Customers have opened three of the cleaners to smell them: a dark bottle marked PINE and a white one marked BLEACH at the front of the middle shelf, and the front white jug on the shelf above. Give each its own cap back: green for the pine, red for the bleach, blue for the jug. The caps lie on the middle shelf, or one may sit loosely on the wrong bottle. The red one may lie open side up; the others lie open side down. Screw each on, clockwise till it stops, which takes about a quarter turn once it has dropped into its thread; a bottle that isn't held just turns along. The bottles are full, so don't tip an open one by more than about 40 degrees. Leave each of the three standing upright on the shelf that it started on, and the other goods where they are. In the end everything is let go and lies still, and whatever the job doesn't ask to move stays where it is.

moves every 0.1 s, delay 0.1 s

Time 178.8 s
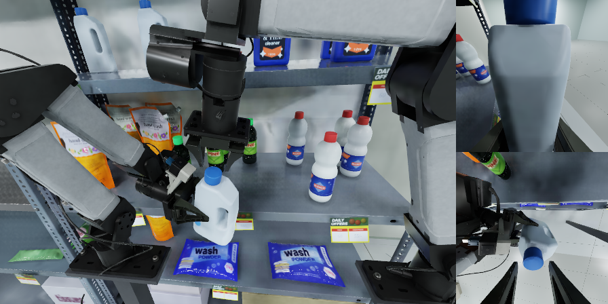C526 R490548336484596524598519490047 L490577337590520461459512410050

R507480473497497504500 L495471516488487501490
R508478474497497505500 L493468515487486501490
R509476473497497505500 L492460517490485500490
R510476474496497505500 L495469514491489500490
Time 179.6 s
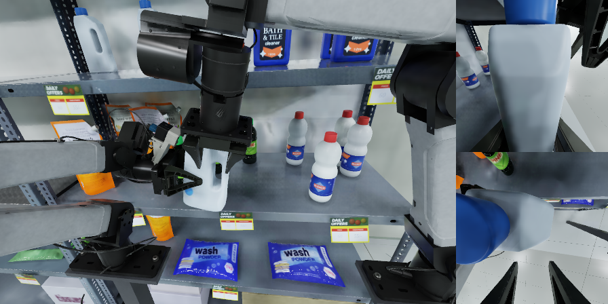C526 R490545330482595525598521493047 L486558345598513486485504401050

R512477475496497505500 L494460508496490499490
R513477475496497505500 L493459507495488499490
R513477473497497505500 L491451509497486499490
R512478475497497505500 L493460508498488499490
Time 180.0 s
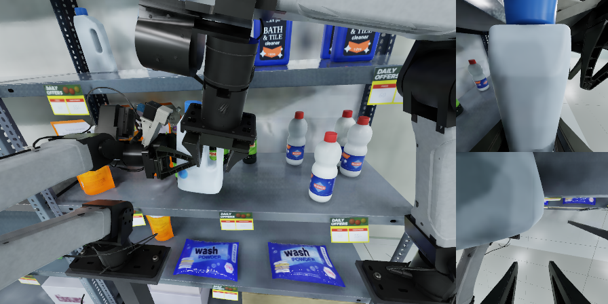C526 R491542327479594526597523494047 L484546346599509494494501400050

R514478476496497505500 L494461507497488499490
R515478476496497505500 L494459507497487500490
R516477474497496505500 L492451508498484500490
R515480475497497504500 L494460509500486500490
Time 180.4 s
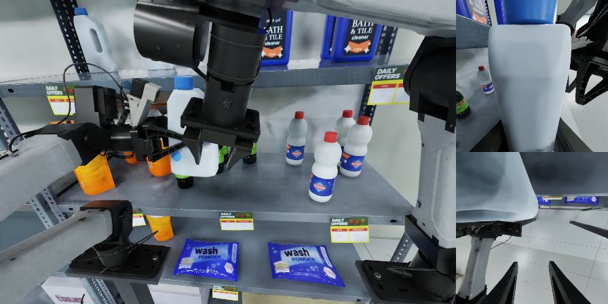C526 R491540325476594526596526495047 L482534345600506499499499400050

R516482476496497504500 L494462509499485500490
R517483477496497503500 L494461510498484499490
R518482476497497503500 L493452511499481499490
R518484477497497503500 L494462511499483500490
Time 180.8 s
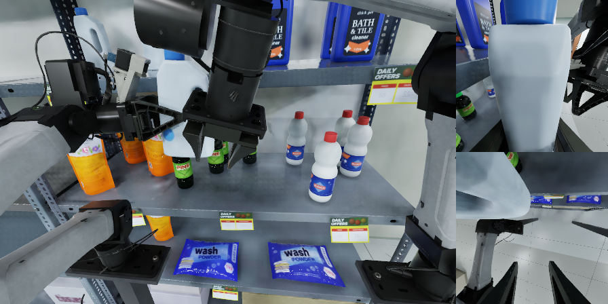C526 R492536322473593527596529496047 L480520343600504505505498400050

R518486479496497502500 L494461514498482499490
R519488481496498502500 L493459518498480498490
R519490481497497501500 L492452521498477498490
R518492481497497501500 L492462523497478498490
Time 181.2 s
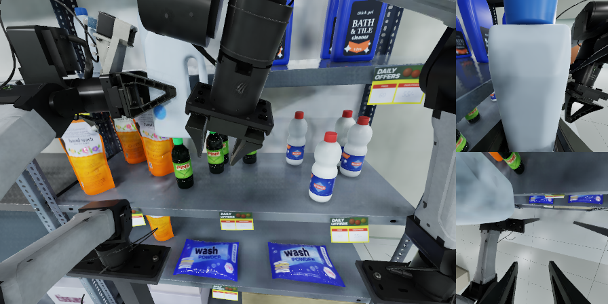C526 R493534320471592528595531497047 L479508340600503508508499400050

R518493483496497500500 L491462528496477497490
R518494484496498500500 L490460533496474495490
R519495484496498500500 L489451536496472494490
R518495484496497500500 L489460536497473494490
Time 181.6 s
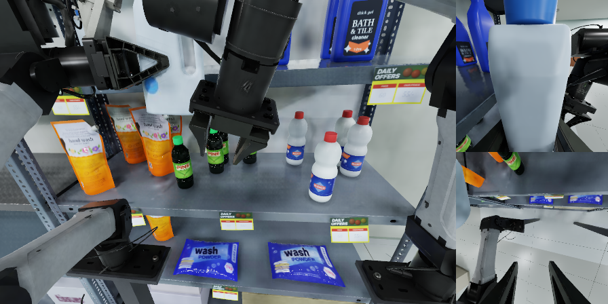C526 R495534320471591529595531497047 L479498338599503511511498401050

R518495483497497501500 L484461547498469493490
R519495483497496501500 L480460558498465492490
R520495484497496501500 L477455563497463490490
R519496485497496502500 L473460568499462490490
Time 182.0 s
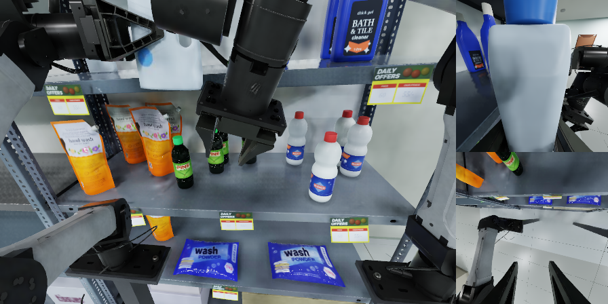C526 R497534320471591529595531497047 L478488341598503519519498402050

R519497485497496502500 L469466575502460491490
R518497484496496501500 L471474567502463491490
R517497484496495501500 L468475570504462492490
R515497484496495501500 L471477559505465493490
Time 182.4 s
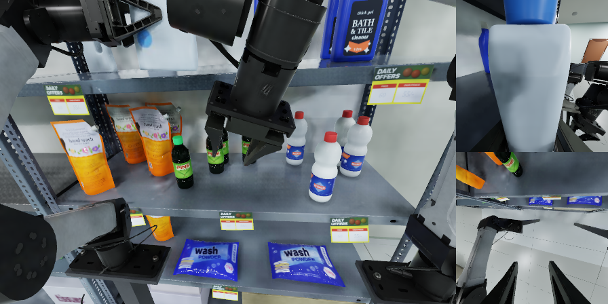C526 R498534320469590530594534497047 L475484351596501530530494405050

R517499485496495500500 L466477563507463494490
R517499486496494500500 L462479568508462495490
R518500487497494501500 L458479574509460495490
R516499486496494501500 L462481564507463495490
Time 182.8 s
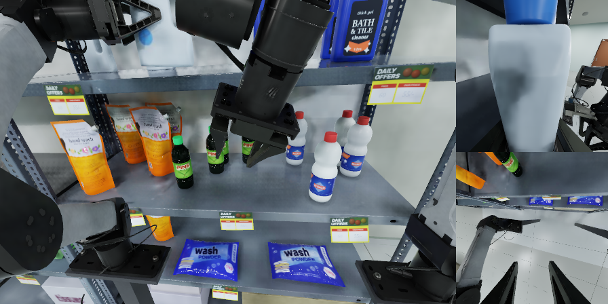C526 R500535320467590530594535498047 L471483361592500539539496408050

R516498485496494500500 L466482552507466495490
R516500487496494500500 L463482551509466496490
R517503488496493500500 L460483555510465497490
R519503489496493500500 L456487562507464496490
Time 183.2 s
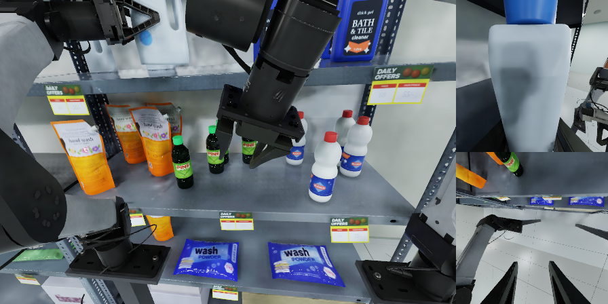C526 R501536320466589530593535500047 L467482368589499546546500411050

R518501489496493500500 L455489563505463495490
R519503489496493501500 L458495556506465495490
R519505490496493501500 L462498545507467496490
R520506490495493500500 L466501537506470496490
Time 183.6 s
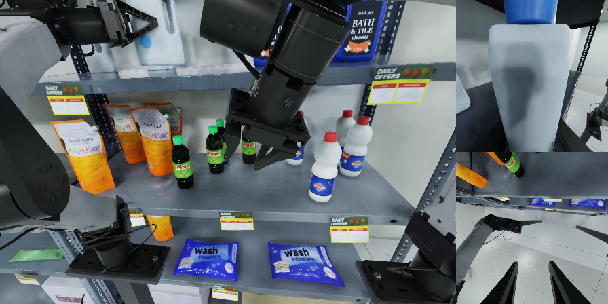C526 R503537321464588530593537502047 L462484378584498554554500416050

R518504488495493500500 L468499533505471496490
R516503486495493500500 L469497530506472496490
R514502485494493500500 L470496528506472496490
R513502485494493500500 L471498528505472496490
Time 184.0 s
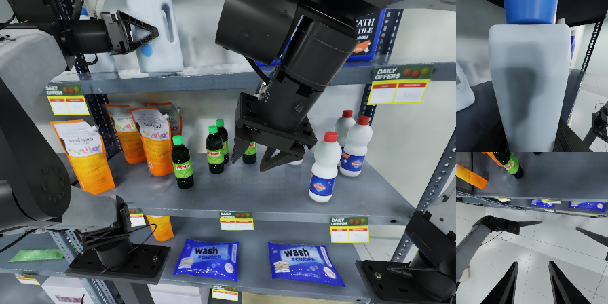C526 R505538323463588531593538504047 L461487380583498555555501417050

R513502485494493500500 L472499528504473496490
R514503485494493500500 L472501528504474496490
R513502485494494500500 L472502530503475495490
R512501484494494500500 L472502531502475494490
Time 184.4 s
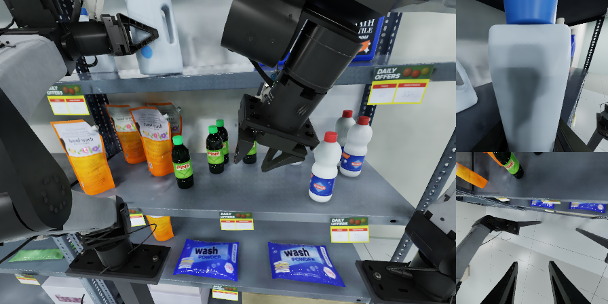C526 R506539323462587531592538505047 L461487378582496557557505418050

R511501483494494500500 L471502532500475494490
R511501483494494500500 L471502532499475493490
R511500483493494500500 L471501533499475493490
R510500484493495500500 L471502533499475493490
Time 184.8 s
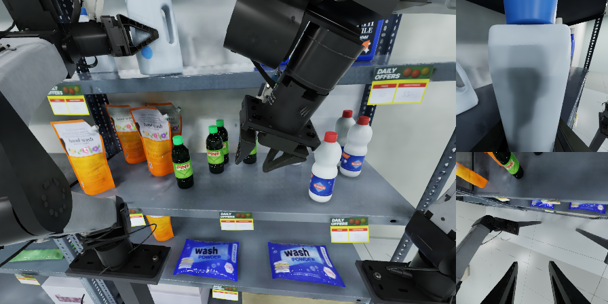C526 R506539323462587530592538506047 L461487378582496557557507418050

R508500485494495500500 L471501532499476494490
R506502488496496499500 L472501532499477494490
R503503493497498498500 L474501530499478495490
R501502496 L475500528500480495490
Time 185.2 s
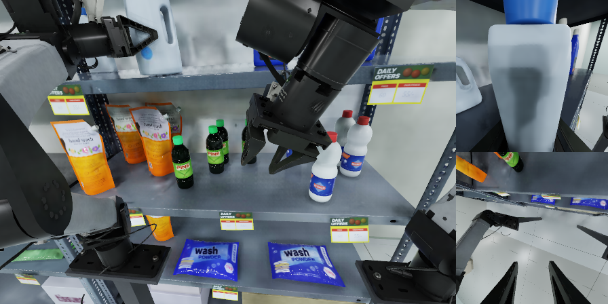C526 R509539320461589525592539507047 L460487380579495561561505421050

R500501498 L477500526500481496490
L479500523500483496490
L481499521500484496490
L483499518500486497490
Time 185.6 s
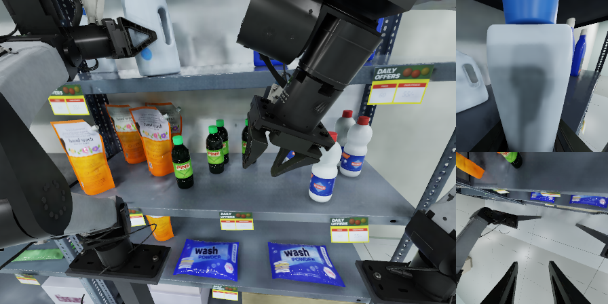C526 R509539319461589523592539507047 L458488382576494565565504424050

L484499517500487497490
L486499514500489498490
L488499512500491498490
L491499509500493499490
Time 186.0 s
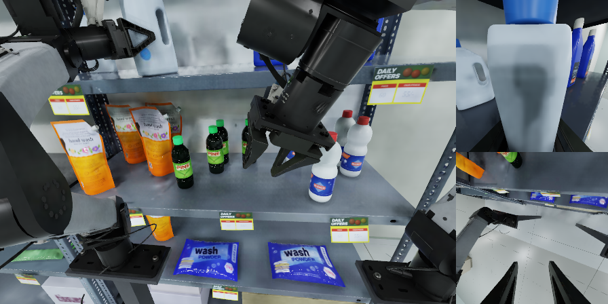C526 R509539319461589523592538507047 L456488384572493570570503428050

L493499507500494499490
L494499505500496499490
L497498503
hold
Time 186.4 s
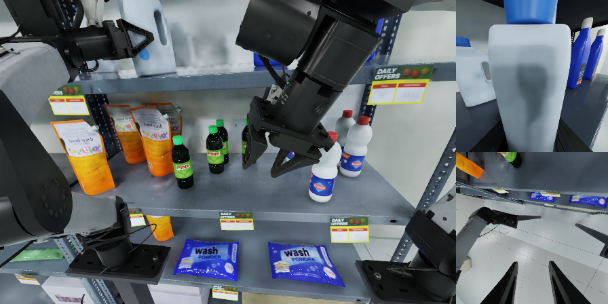C526 R509540319461589523592538507047 L454488386568492573573502432050

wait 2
L501498498
L501498498
L501498498
L501498498
L501499498
L501499498
L501499498
L501499498501501500540
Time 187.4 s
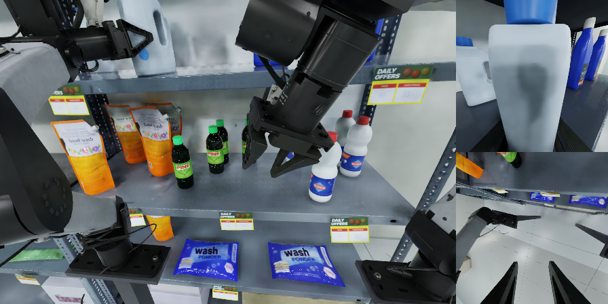C526 R509540319461589524592538507047 L454488386567492573574501432050

L502499498501501501540
L502499498501501500533
L504496494
L505496494
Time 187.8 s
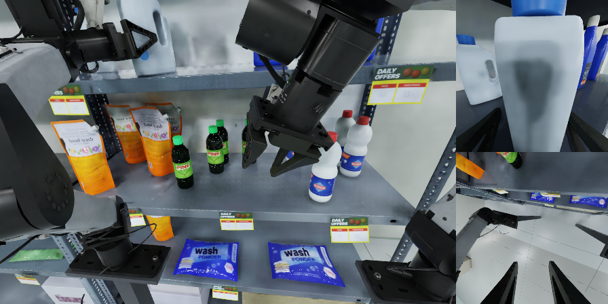C526 R509539320461589524592538507047 L453489388567493574574501433091

L505496494
L504497495
L502498497
L494499489500497499500
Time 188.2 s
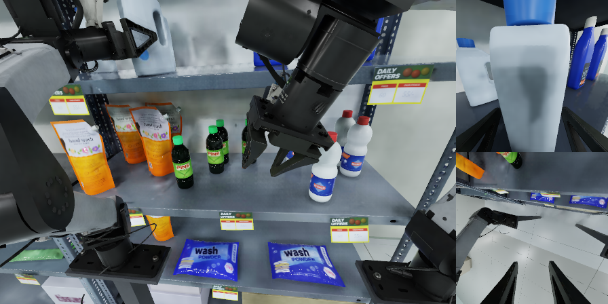C526 R509539320461589524592538507047 L453488386567492574574503433091

L486500481500493499500
L489499483500495500500
L492501482499497499500
L492503484498497499500
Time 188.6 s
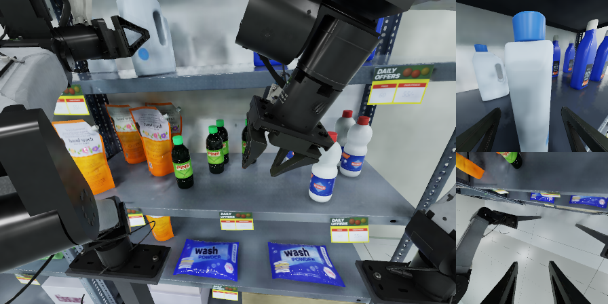C526 R509539320461589524592538507047 L449487382561490579579504439091

L492502482498496499500
L495501483498498499500
L497502486
L499504489497501497500
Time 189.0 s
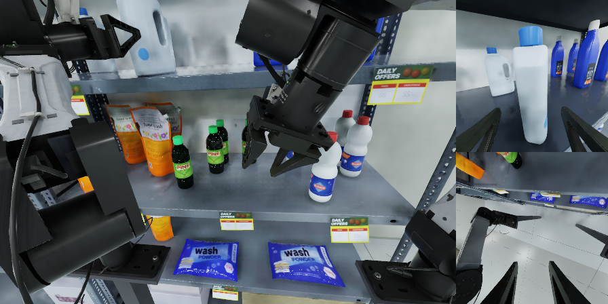C526 R509539320461589524592538507047 L445486376555489583584507446091

L500506490495501496500
L499505491495500496500
L498504491496500496500
L499504494495501495500
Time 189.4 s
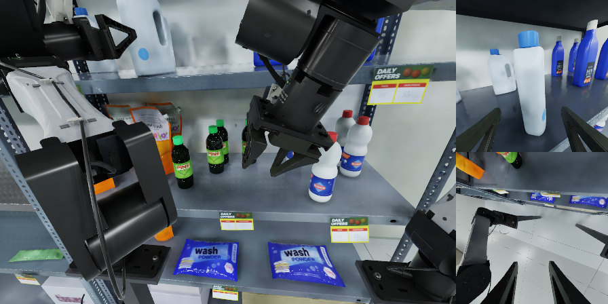C526 R509539320461589524592538507047 L445486374553489584585510448091

L499507497492501492500
L499505498493501493500
L499502497497500497500
L499502498497500497500
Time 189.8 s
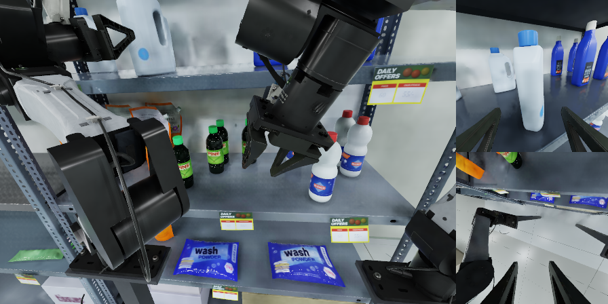C526 R509539320461589524592538507047 L445487372553490584585509447091

L497504500495500495500
L497503501496500495500
L497502501497500497500
L497501502498500497500
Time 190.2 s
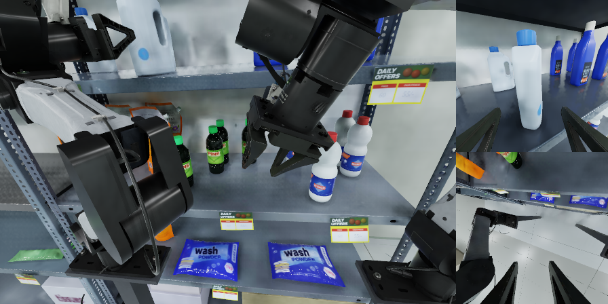C526 R509539320461589524592538507047 L445487371554490584584505447091

L496501502
L496501502
L496501502
L497501502
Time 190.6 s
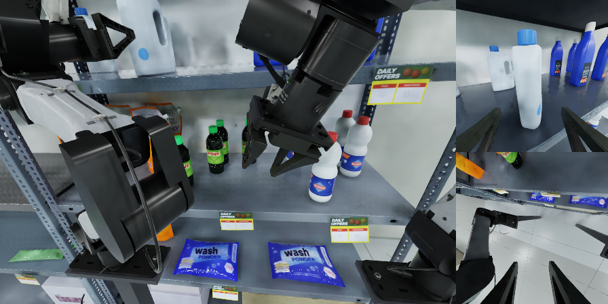C526 R509539320461589524592538507047 L445488371553490584585503447091

L498500501
hold
hold
hold
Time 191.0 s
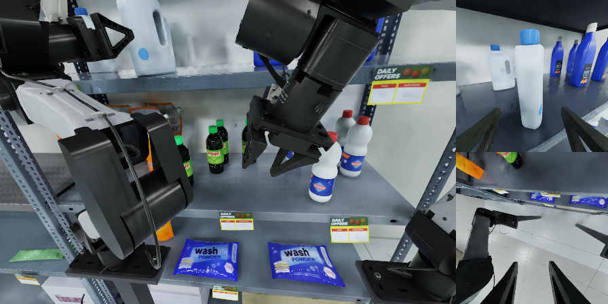C526 R509539320461589524592538507047 L444488372553490584585502447091

hold
hold
hold
hold
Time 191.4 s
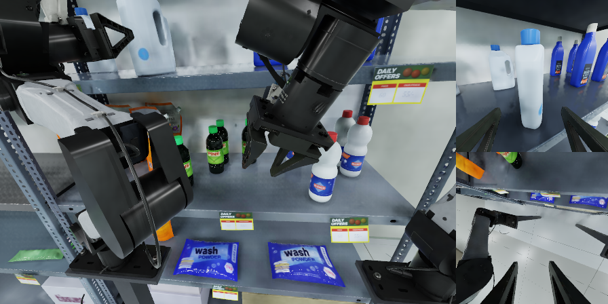C526 R509539320461589524592538507047 L444488372553490584585502447091

hold
hold
hold
hold
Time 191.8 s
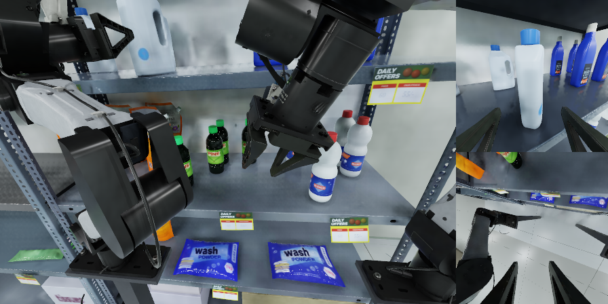C526 R509539320461589524592538507047 L444488372553490584585502447091

hold
hold
hold
hold
